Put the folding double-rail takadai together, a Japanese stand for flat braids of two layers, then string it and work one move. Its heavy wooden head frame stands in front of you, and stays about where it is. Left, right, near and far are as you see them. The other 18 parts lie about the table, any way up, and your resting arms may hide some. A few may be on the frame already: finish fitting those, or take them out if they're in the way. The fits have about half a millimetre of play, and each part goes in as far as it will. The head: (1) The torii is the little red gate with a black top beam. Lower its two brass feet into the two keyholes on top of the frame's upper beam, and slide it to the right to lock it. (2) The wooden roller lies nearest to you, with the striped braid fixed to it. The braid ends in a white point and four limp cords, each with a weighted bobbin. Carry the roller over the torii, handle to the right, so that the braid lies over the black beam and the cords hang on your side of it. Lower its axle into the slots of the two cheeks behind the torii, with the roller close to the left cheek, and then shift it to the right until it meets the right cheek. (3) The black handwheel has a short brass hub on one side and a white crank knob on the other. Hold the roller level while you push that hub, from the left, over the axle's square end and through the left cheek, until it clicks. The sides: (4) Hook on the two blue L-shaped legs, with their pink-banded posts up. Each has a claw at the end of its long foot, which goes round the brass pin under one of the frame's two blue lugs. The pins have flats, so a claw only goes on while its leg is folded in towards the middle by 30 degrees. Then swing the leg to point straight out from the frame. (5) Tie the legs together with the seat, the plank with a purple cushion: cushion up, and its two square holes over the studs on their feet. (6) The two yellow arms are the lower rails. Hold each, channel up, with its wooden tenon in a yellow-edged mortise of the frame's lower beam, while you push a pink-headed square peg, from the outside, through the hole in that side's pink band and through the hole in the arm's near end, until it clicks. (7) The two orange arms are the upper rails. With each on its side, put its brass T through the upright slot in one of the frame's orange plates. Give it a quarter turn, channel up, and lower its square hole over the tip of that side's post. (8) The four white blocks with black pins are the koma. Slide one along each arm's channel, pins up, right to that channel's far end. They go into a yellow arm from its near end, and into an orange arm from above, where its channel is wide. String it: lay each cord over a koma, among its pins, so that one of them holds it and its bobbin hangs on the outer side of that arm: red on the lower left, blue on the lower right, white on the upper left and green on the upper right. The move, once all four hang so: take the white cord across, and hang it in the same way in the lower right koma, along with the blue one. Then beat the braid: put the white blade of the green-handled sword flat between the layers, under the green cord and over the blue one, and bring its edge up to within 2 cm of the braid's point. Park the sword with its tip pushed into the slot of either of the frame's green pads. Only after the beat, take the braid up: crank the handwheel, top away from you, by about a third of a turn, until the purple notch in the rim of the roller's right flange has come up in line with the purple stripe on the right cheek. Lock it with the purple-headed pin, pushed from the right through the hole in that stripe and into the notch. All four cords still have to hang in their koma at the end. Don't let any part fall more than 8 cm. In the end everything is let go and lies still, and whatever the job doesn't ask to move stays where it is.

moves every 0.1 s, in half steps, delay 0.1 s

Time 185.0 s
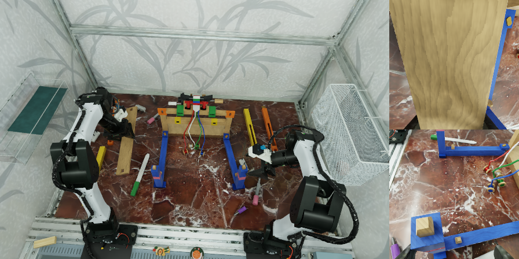C555 R550700350418557507510502599074 L432705383537593508593463501055

R472448520461518528500 L554404471511498463490
R461444528466522534500 L555410470511496463490
R453440538470528538500 L558406467514496460490
R445434550469532543500 L566396459517496458490
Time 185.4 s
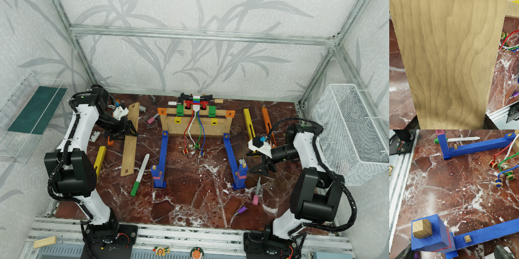C555 R550698351418558500514519597075 L438696379549586511587450501055

R448436550476530544500 L556410463514498463490
R442430558480534548500 L562418460513498462490
R437426564483538554500 L569424459510500459490
R428420572485540558500 L579418452513500456490
